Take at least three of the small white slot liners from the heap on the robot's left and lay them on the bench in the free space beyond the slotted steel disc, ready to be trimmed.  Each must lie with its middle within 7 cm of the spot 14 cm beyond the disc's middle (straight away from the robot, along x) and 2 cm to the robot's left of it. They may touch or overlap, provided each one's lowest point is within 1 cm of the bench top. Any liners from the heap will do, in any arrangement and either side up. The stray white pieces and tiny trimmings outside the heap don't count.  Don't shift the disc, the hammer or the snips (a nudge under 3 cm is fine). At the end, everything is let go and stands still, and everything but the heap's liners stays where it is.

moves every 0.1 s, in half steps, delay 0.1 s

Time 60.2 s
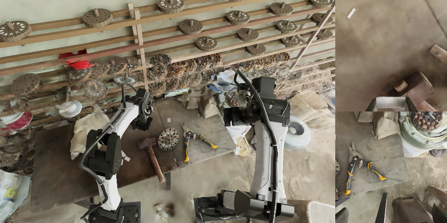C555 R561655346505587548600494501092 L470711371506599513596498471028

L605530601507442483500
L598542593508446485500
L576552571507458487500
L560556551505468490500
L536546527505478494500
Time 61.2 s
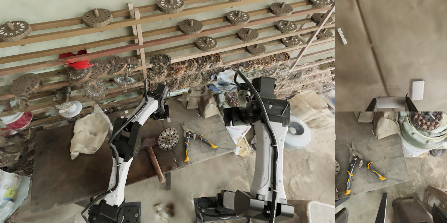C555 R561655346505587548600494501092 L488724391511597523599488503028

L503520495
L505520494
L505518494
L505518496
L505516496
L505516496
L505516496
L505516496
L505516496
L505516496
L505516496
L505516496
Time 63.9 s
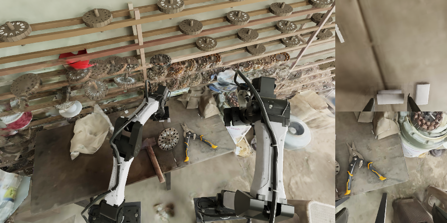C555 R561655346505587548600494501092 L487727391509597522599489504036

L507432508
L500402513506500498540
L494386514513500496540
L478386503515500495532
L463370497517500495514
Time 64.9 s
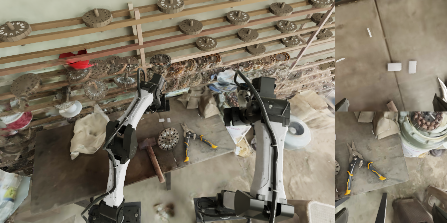C555 R561655346505587548600494501092 L483706389509597524599489504091

L485482492
L486476496
L486476496
L487476498
L487474498
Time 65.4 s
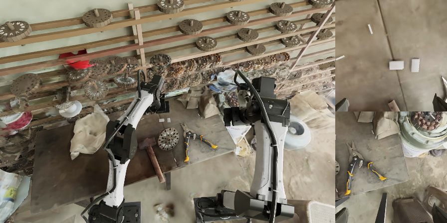C555 R561655346505587548600494501092 L483707388509597522599490504091

L487472500
L487472500
L487472500
L487472500
L485472500
L487472500
L490472501
L494472500
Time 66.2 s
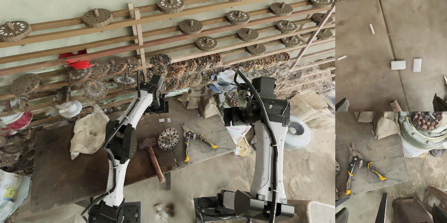C555 R561655346505587548600494501092 L482708388508597522599491504091

L496472499
L496472499
L494472500
L494472500
L496472499
L496472499
L494472500
L494472500
L494472500
L494472500
L496472499
L496476499
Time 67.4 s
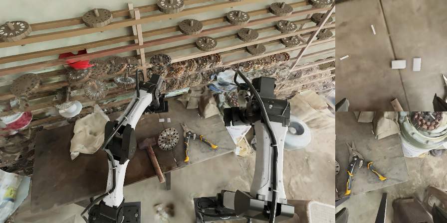C555 R561655346505587548600494501092 L481706388509597523599490504091

done
